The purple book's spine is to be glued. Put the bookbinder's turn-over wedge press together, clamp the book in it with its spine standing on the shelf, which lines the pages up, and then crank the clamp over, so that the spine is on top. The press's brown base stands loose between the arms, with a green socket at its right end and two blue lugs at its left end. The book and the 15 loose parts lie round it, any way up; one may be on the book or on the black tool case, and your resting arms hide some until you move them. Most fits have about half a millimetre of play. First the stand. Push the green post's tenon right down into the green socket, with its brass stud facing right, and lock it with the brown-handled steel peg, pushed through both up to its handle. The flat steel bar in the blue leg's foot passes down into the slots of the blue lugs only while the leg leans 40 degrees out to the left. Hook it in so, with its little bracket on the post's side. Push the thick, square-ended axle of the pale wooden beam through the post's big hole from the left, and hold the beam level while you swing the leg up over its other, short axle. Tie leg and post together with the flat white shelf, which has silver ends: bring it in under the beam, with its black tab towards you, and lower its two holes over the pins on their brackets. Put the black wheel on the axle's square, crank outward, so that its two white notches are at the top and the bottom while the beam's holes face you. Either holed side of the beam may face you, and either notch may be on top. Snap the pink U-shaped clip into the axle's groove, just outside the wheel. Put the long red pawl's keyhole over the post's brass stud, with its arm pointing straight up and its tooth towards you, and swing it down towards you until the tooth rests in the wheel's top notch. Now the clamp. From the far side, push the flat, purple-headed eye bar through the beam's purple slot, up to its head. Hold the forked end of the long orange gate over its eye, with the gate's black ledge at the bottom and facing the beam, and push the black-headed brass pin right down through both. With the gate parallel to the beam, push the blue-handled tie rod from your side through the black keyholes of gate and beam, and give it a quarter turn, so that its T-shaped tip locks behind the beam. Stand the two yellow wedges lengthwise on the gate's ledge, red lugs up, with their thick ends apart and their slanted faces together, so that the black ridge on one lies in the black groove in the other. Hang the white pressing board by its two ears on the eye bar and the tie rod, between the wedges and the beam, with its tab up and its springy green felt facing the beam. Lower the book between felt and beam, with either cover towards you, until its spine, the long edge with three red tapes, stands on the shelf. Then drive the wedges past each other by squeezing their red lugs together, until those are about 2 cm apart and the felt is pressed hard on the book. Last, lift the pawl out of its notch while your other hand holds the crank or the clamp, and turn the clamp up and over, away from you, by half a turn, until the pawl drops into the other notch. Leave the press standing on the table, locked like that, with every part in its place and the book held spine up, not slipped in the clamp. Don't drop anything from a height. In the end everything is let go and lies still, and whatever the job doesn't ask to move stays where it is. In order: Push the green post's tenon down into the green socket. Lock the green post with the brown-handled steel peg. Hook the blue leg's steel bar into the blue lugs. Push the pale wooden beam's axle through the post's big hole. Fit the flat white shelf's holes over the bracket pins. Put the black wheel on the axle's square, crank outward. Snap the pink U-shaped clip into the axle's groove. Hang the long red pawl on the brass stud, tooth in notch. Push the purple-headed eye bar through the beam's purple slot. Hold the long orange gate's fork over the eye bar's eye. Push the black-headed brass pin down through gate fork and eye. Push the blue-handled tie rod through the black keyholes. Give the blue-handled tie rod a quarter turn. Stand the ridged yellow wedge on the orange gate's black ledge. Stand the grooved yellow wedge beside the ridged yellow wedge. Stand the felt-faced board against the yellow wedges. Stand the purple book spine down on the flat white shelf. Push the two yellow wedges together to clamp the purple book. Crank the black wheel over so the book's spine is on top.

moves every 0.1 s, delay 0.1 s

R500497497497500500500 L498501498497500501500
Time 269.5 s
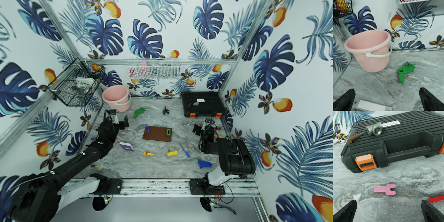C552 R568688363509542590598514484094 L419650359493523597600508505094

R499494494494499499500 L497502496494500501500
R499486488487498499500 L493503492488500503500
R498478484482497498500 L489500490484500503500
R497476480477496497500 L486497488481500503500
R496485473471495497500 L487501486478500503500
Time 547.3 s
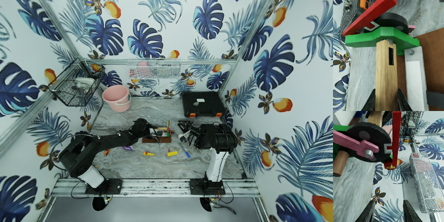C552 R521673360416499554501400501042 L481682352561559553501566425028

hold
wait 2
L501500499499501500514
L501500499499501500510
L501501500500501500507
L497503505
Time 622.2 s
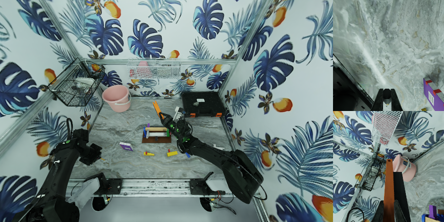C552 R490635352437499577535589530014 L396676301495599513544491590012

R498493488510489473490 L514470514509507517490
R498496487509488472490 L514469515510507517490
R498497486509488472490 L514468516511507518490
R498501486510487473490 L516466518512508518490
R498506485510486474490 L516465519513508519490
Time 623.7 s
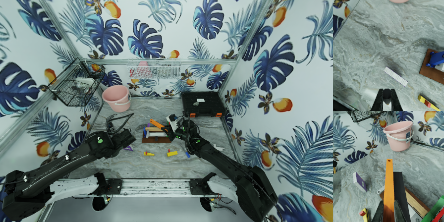C552 R493655336417531547554520582014 L428655317472576559592503539012

R499544482517478487490 L534497527526517501490
R498542481518477489490 L536495527526516500490
R498540483516478491490 L535493527526513499490
R497536486515480493490 L534491526525511498490
R494527493511485496490 L533489525525510498490
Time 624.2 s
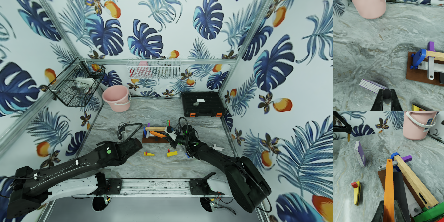C552 R494671331413538533535498594014 L440660323485561578598501518012

R491521498508489498490 L532489523524508498490
R492512500504492500490 L531490522522507498490
R494506500502495501490 L530489520521505498490
R496502498501496501490 L528488519520504497490
R496502498499497501490 L527487517520503496490
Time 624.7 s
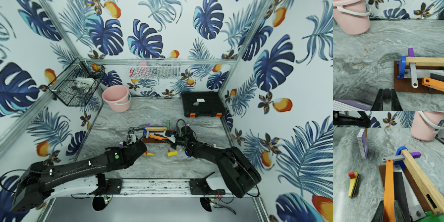C552 R492676331412537530528489595014 L451664328494546589600503505012

R497504497498497500490 L518485514516501495490
R497505497497497500490 L516484512515501495490
R498504498497498500490 L514484511514500495490
R498502499 L513488510513500496490
L510489507511499496490
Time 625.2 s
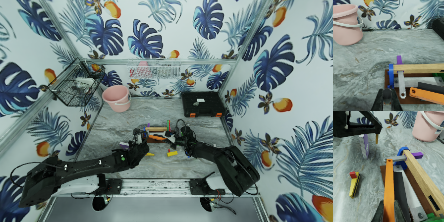C552 R492677330411537528526490596014 L457665332499535594600503500012

L508487507510499495490
L508487506510499495490
L508489506510499496490
R501502499 L507491506509499496490
R501502499 L506490505509499496490
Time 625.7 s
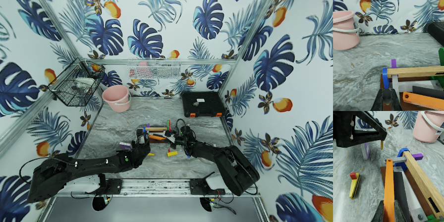C552 R492676330411537527526490596014 L461665334501530596600504498012

L504488504508498495490
L501488503506498495490
L500488502505497495490
L499489501505497495490
L499489501505497496490
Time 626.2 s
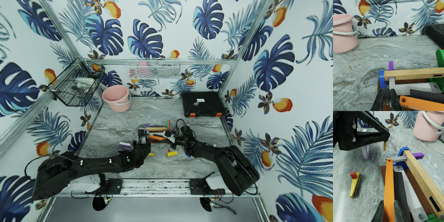C552 R492677330411537527526491596014 L462665334501527596600503498012

L499490501504498496490
L499492501503498496490
L499495501502499497490
L499496501
hold
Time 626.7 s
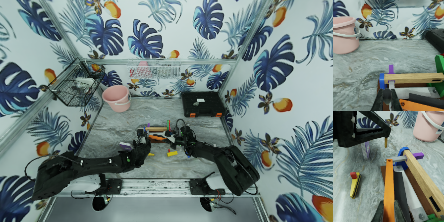C552 R492677330411537527526491596014 L462663335500523597600499500012

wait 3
R499501500501500500490
R497501500
R496501501502499501490
R494502501
R493502501
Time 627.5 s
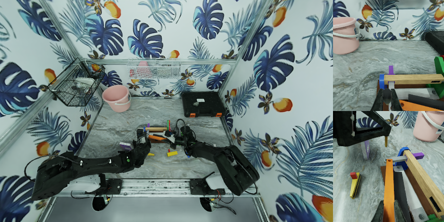C552 R491677330411537527526491596014 L462662335501523597600499500012

R493500500503499501490
R495499501503500501490
R497499502503500501490
R498502502
R498504501
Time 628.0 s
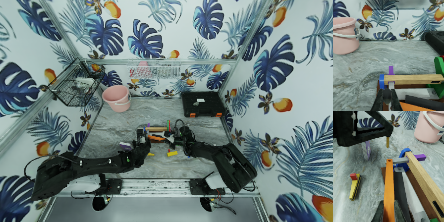C552 R490677330411536526525490596014 L462662335501523597600499500012

R498505501
R498505501
R499506500501500501490
R499506500
R499505499
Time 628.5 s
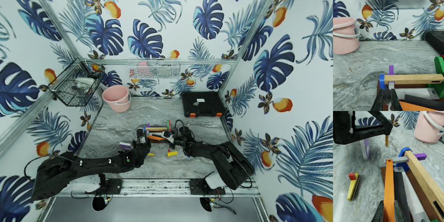C552 R490679331410536527525490596014 L462662335501523597600499500012

R499502500
R498503499501500502490
R498504499501500503490
R497505499501500504490
R497504498501499505490
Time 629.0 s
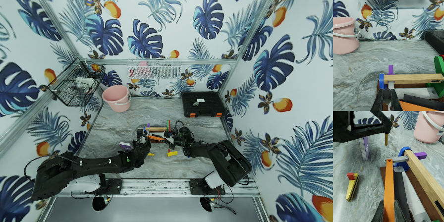C552 R489680331410533527525490596014 L462662335501523597600499499012

R497504498501499505490
R497504498500499505490
R497504498500499505490
R497504497500499505490
R497503497500499504490
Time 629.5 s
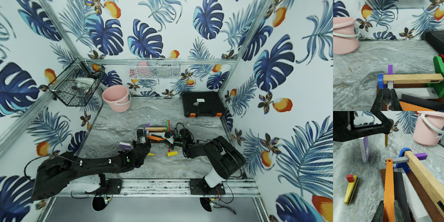C552 R488681331408528527526491596014 L462662335501523597600499499012

R496503496500499504490
R495503496500499504490
R495503495500499504490
R495502495500499503490
R496501495
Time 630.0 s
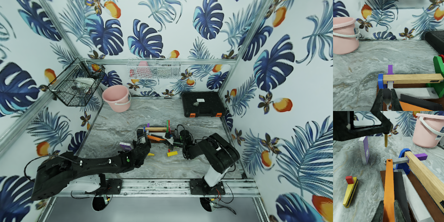C552 R488682331407524528526492596014 L462662335501523597600499499012

R496501495
R498501496
R499501497
R499501498
hold
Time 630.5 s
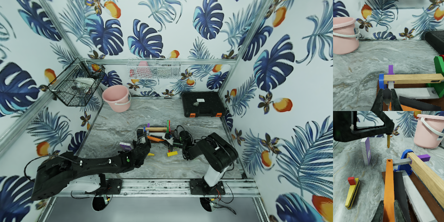C552 R487682330406523526525493596014 L462662335501523597600499499012

hold
hold
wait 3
L501505500
R499501500 L502508500501500500490
L503511500
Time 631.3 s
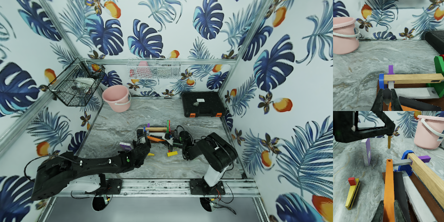C552 R487682330406523526525492596014 L462663334501523597600499499012

L503509501
L503508501502501499490
R499500502 L504506501
R499500502 L504509501
R499499501 L506508501
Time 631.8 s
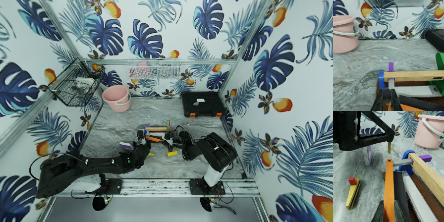C552 R487682330406523526525492597014 L462667335501522597600500499012

R499499501 L505506501
R499499501 L504503500
L503502500
L502503500
L502503500
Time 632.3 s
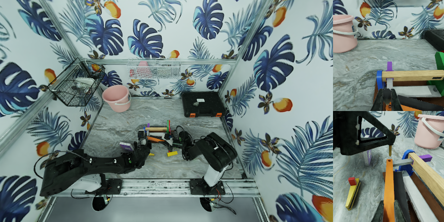C552 R486682330406523526525492596014 L462667335502522598600499499012

L502503500
L502503500
L501502500
hold
hold
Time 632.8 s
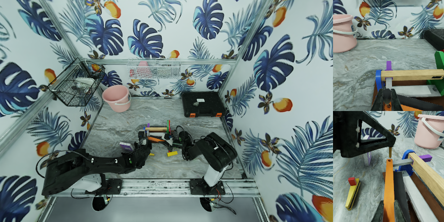C552 R486682330406523527525492596014 L463668335502522598600499498012

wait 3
L501501499500501500490
L502502499
L502501499
hold
hold
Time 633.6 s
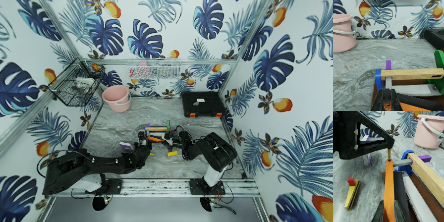C552 R486682330406523527526492596014 L463668335502522598600499498012

hold
L500500501500500498490
L500502501
L500503501
L500504501
L500503501
hold
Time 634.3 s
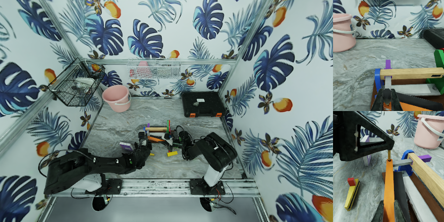C552 R486682330406523527526492596014 L463669335503522598600498498012

hold
hold
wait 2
L499502501
hold
L500502500
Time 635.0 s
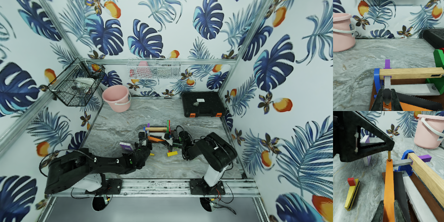C552 R486682330406523527526492596014 L464670335503522598600498497012

L500502501
L500502501
L500503501
L500503501
L500504501
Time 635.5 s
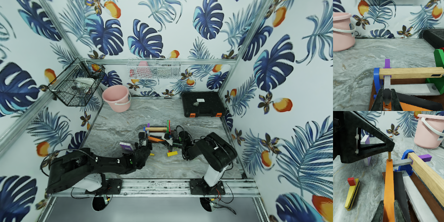C552 R486683330407524527526492596014 L464670335503521598600497497012

L500504500
L500504500
L500503500
L500503500
L500503500
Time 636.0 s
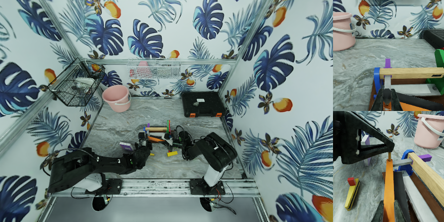C552 R486683330407524527526492596014 L463670335503521598600497498012

L500503500
L500502500
L500502500
L500502500
L500502500
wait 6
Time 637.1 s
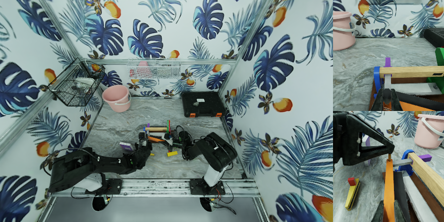C552 R486682330406523526525493596014 L463671335503522598600498498012

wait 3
L500502501
L500506501
L500508502
L500509502502499498490
L500506502
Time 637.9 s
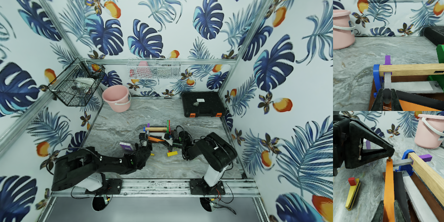C552 R486683330406524526525493596014 L463674335503522598600498498012

L500505501
L500505501
L500507501
L500508501
L500508501
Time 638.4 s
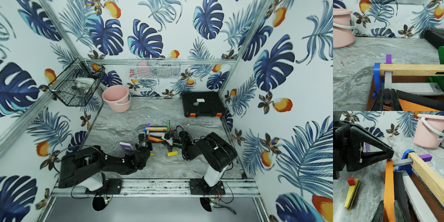C552 R486683330407524527526492596014 L463675335502519598600494499012

L500508500499501503490
L500508500498501503490
L500508500498501503490
L500508500498501503490
L500508500498501503490
L500508500498501503490
L500508500498501503490
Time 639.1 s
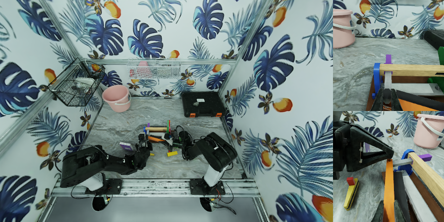C552 R486683330407524527526492596014 L463675335502519598600494499012

L500508500498501503490
L500508500498501503490
L500508500498501503490
L500508500498501503490
L500508500498501503490
L500508500498501503490
L500509500498501503490
L500510500497501503490
L501510500497501503490
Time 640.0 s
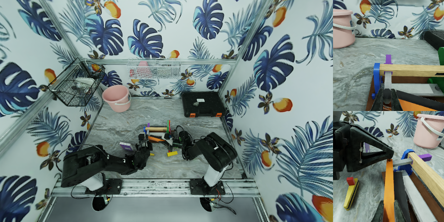C552 R487683330407524527526492596014 L463675335502518598600494499012

L501511500497501503490
L501512501497501503490
L501512501497501503490
L501512500497501503490
L501512500496501503490
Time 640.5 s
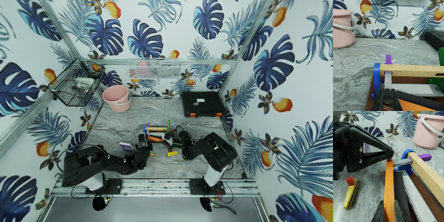C552 R487683331407524527526492596014 L463675336502518598600493499012

L501511500496501504490
L501512500496502504490
L501511500497502503490
L501511500497501503490
L501512500496501504490
L501512500496501504490
L501512500496502504490
L501511500496502503490
L501511500496502503490
L501512500496502504490
L501509501496501503490
L500507501497501503490
L501505501497501503490
L501503502497501503490
L502503501497501503490
L502503501497501502490
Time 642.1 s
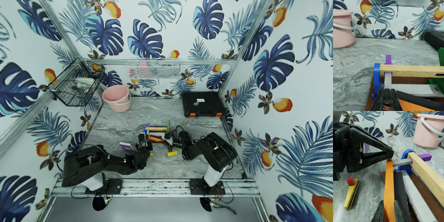C552 R487683330407524527526493596014 L463675336502518598600494499012

L502504500497501503490
L503504499497501503490
L502504499497501502490
L502504498498502502490
L501504498498502502490
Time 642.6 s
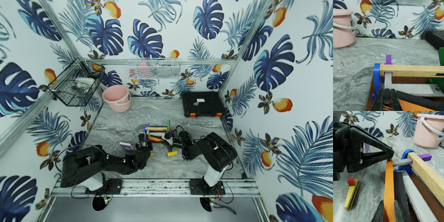C552 R487682330407524527526493596014 L463675336501519598600494500012

L501505498498502503490
L500505498498502503490
L499505499498502503490
L499505499498502503490
L500505499498502503490
L500506500498502503490
L501507500498501503490
L501507500498501502490
L501506500498501502490
L501506500498501503490
L501506500498501503490
L501506500498501503490
L501506500498501503490
L501506500498501502490
L501506500498501502490
L501506500498501502490
L501506500498501502490
L501505500498501502490
L501505500498501502490
L501505500498501502490
L501505500
L501505500
L501505500
L501504499
L501504499
L500504498
L500504498
L500503499
L499503499499501502490
L499503500
L499503501
L499504501499501503490
L499504501
L500504501
L501504501
L501504500
L502504500
L501505500
L501505499
L501505500
L500506500
L500506500
L500506500
L500506500
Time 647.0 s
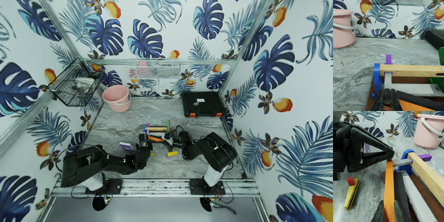C552 R486683330407524527526492596014 L463675336501519598600494500012

L500506500
L500506499
L500506499
L500506500498501502490
L500506500498501502490
L500506499498501502490
L500506499498501502490
L500506499498501502490
L500506499499501502490
L500506500
L499505500
L499504500
L499504501
L499503501
L500503501
L501503501
L501503501
L502503500
L502503499
L502503499
L502503498
L502503498
L501503498
L500503498
L500503498
L500504499
L500505499
L500505500
L500505500
L500505500
L500505500
L501505500
L500505500
L500505500
L500505499
L500505500
L500505500
L500505499
L500505499
L500505500
L500505500
R500501500 L500505499500501503490
R500501500502500501490 L500504499501501503490
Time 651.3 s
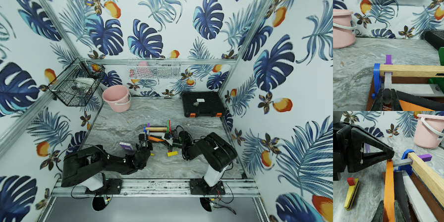C552 R486682330407524527526492596014 L463675336501518598600494500012

R500502500 L500504498502500503490
R500502500503500501490 L500503498502500503490
R500502500504499502490 L500503498502500504490
R500502500504499502490 L499502498502500504490
R501504501504500501490 L499499498502500502490
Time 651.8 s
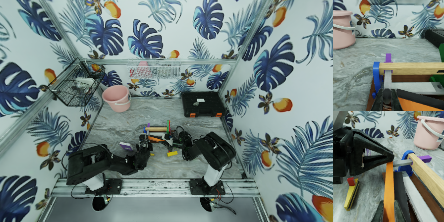C552 R486683330406522527526491596014 L464677335502517598600498499012

R501502501505500501490 L499499498
R501502501504500501490 L499501498501499502490
R501502501503500501490 L499503498
R501501501 L499504498500499503490
L498505498500500503490
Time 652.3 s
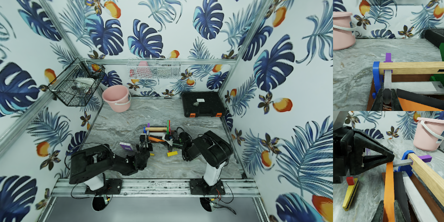C552 R486683330406520527526489596014 L463677335502516599600498499012

L498507498499500504490
L498508497499500504490
L498509497498500504490
L498509497498500505490
L498509497498500505490
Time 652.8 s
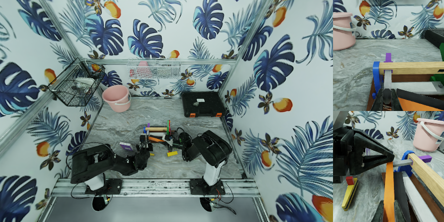C552 R486684330406520528526488596014 L464677335502516599600498499012

L498509497498500504490
L498508498498500504490
L498508498498500504490
L497508498498500504490
L498508498499500504490
L498508498499500504490
L497507498499500504490
L497507498498500504490
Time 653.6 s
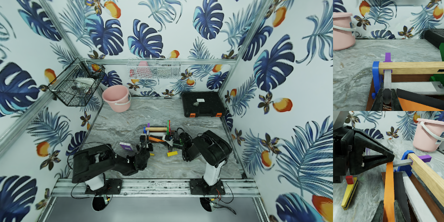C552 R487684330406520528526488596014 L464677335502515599600498499012

L497507498498500504490
L497507498498500504490
L497507498498500504490
L497507498498500504490
L497507498498500504490
L497507498498500504490
R500498501 L497508498498500505490
R500497501 L497509498497500505490
R500497501 L496510498497501505490
R500497501 L496512498497501506490
R500497501 L496513498496501506490
R500497501 L496514498496501507490
R500497501 L496514498496501507490
R500497501 L496514498496501507490
R500497501 L496514498496501507490
R499497501 L495514498496501507490
R499498501 L495514498496501507490
R499498501 L495514498496501507490
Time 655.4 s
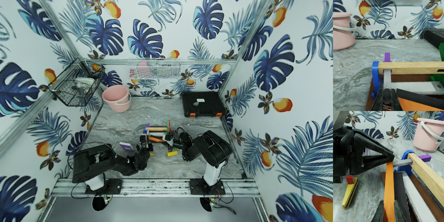C552 R487684330406520527525488596014 L464677335502515599600497498012

R499498501 L495514498496501507490
R499498501 L495514498496501507490
R499498501 L495514498496501507490
R499498501 L495514498496501507490
R499498501 L495514498496501507490
R499498501 L495514498496501507490
R499498501 L495514498496501507490
R500498501 L498506499498501503519
L500499500500500500519
L500499500500500499516
L496497501
R501501501 L495497501501497500500
